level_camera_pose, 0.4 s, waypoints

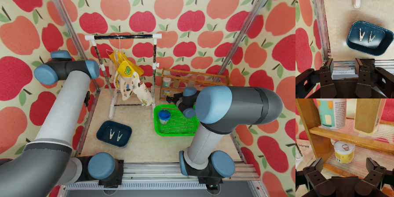R 202 766 679, -19 41 89, 98 0 21, 85. L -402 561 434, 1 97 -26, 100 0 1, 44. Camera 893, -1 76 65, 100 2 0
R551692420481541589598500521085 L399640358501597474600500501044

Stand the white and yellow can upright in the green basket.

R550693422481541589598500521085 L399640359501597474600500501044
